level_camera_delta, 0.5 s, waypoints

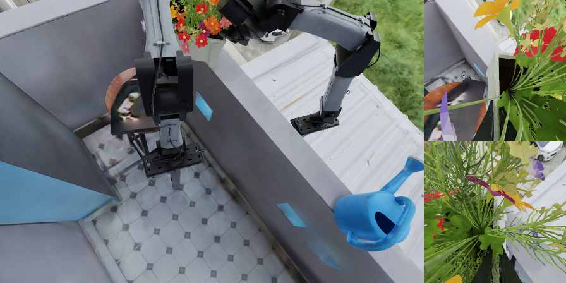R 110 496 562, -30 69 66, 91 42 -2, 9. L -38 493 576, 30 80 51, 94 -33 -3, 8. Camera 769, 14 93 34, 99 -15 0

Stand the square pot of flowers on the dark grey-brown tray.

R400514458502443500496 L413516386501442502495
